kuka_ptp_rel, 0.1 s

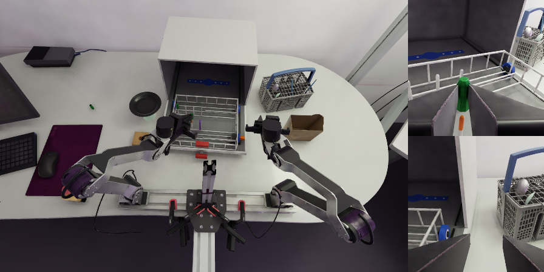R joints 29 52 22 5 29 13, 300 -231 192, 92 -7 -38, -7 -100 0, 29. L joints -37 76 24 32 -4 -7, 311 74 173, 80 -50 -33, -51 -86 5, 11. Camera -188 14 920, 48 0 -88, 2 -100 1

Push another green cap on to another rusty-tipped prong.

R: GRIP(30.3)
L: PTP_REL {A1 -0.03, A2 0.17, A3 -0.30, A4 0.47, A5 -0.03, A6 -0.02}
L: GRIP(0.0)
